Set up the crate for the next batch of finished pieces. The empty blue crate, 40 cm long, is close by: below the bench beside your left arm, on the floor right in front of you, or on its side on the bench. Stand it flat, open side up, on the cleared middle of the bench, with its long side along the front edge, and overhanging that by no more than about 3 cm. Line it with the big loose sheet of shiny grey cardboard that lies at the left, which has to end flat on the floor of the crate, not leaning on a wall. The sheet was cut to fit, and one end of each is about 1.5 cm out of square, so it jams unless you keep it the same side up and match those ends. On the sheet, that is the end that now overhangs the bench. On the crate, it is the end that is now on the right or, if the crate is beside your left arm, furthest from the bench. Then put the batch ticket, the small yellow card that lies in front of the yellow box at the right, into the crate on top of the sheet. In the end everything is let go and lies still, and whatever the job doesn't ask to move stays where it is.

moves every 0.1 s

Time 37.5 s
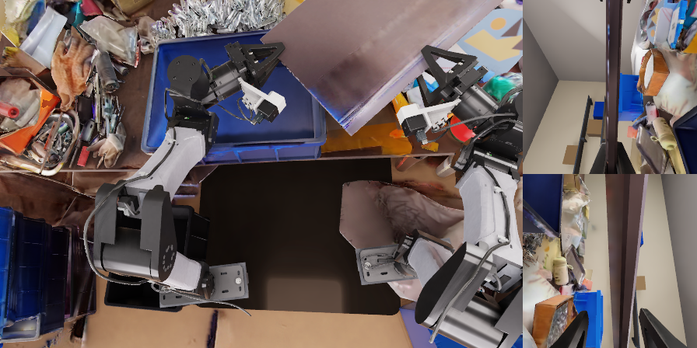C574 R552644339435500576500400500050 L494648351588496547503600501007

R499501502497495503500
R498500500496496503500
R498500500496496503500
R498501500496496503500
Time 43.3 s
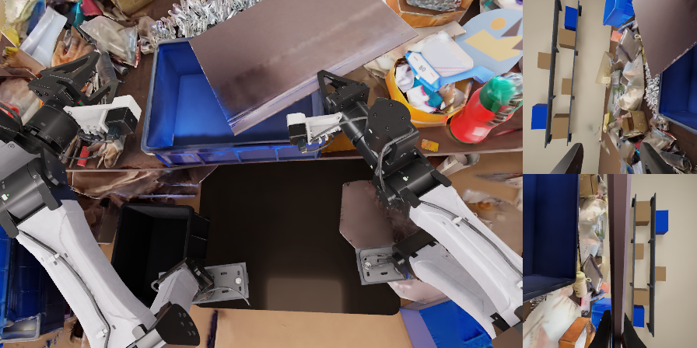C574 R507645333450518585495402518007 L423617324537526589508595469051

R476502503495519500494 L463508485484486497500
R476503502495519500494 L465511486485487496500
R475502502496520500494 L467512487486488496500
R477501501496519501494 L471511488487489496500
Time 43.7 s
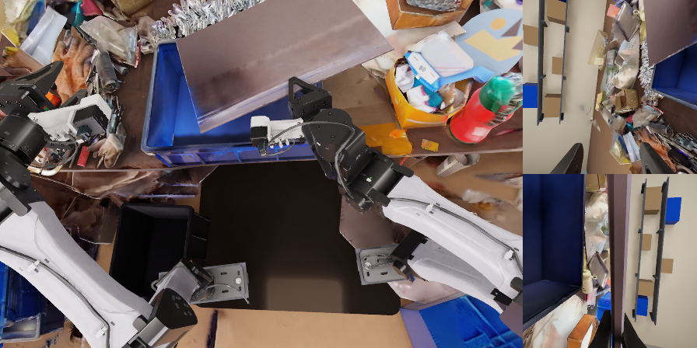C574 R494646331460524589493403524007 L413614318523534591513592463051

R475501500497519501494 L481512493490493496500
R474503499496519500494 L490515497492497496500
R475504498497518500494 L495516500494499495500
R473507497496518500494 L495514502495499496500
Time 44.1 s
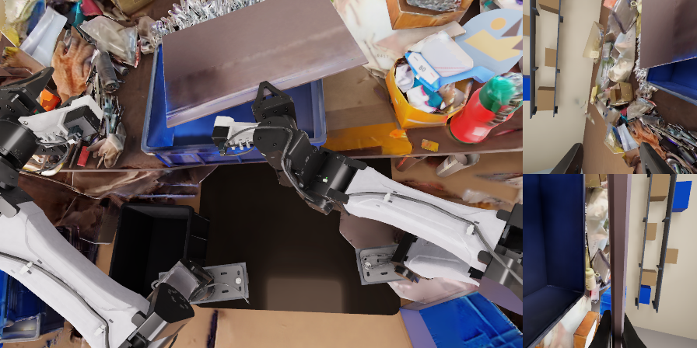C574 R481645330471527592495404527007 L411615316520538590515590459051

R473510495496518499494 L494512503496499497500
R474511496497517498494 L494512503496499497500
R478515495497516498494 L495510503497500497500
R484517495497515497494 L496508502498500498500
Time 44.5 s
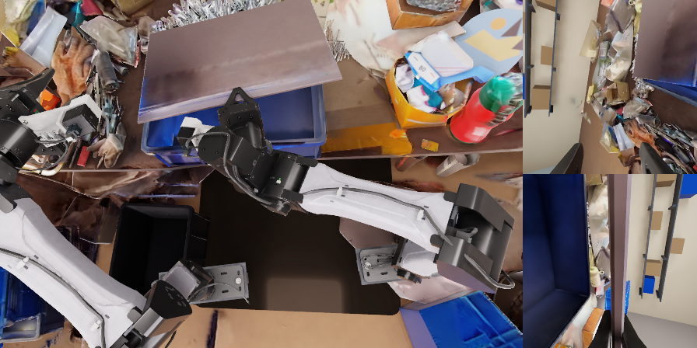C574 R469646328480530593498405530007 L409617316520540590518589457051

R488516496498514497494 L498504501
R491516496498512497494 L500502500
R498514497499510496494 L501502500
R500514498499509496494
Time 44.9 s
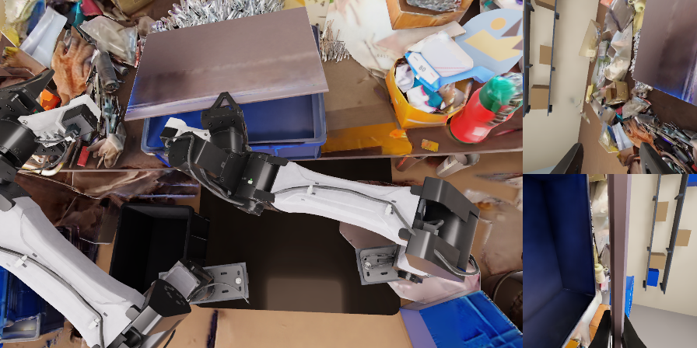C574 R464647327486532594500405533007 L409617316520540589518588457051

R500514498500508496494
R498514498500507496494
R497515497500506496494
R497515497500506495494
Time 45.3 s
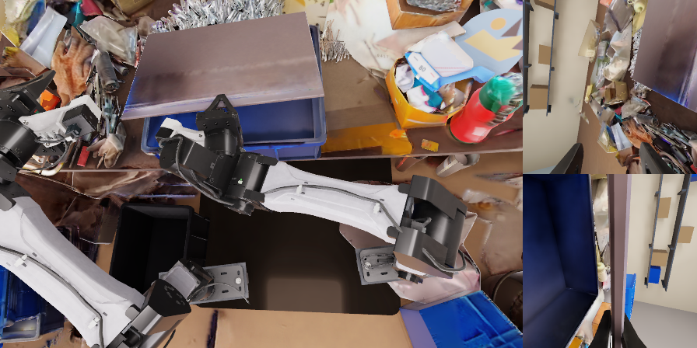C574 R462648326489533594501406534007 L409618316520540589518588456051

R497514497500507496494
R498513497500507495494
R501513498501506495494
R505512498501505495494
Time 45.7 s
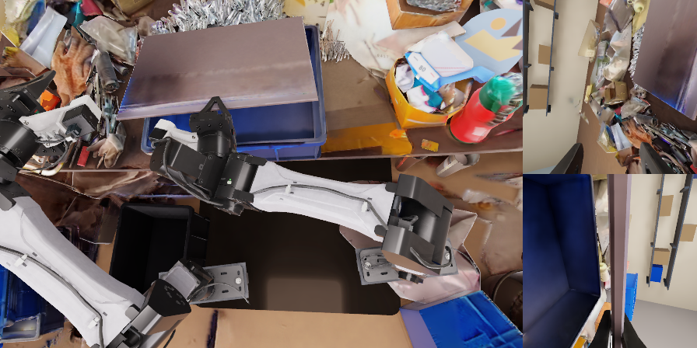C574 R460649326490534593502406535007 L409618316520540589518588456051

R506512499501505495494
R506511499501505495494
R506511499501505494494
R505510499501504495494
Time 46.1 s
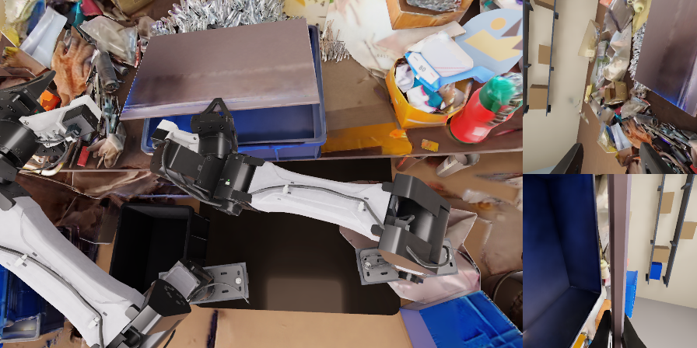C574 R461651326493534594501406534007 L409618316520540589518588456051

R503506499501503496494
R502501500
R502499500
hold
